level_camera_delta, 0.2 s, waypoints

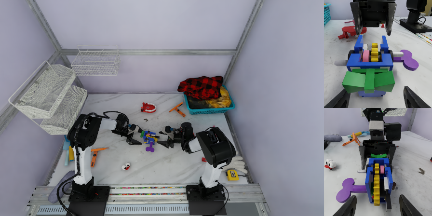R -9 793 393, -95 24 18, 19 1 98, 61. L -124 836 410, 94 26 -22, -22 -3 -97, 75. Camera 883, 0 79 62, 100 -1 0

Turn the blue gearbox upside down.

R500500500499501500499 L515495504503498500501
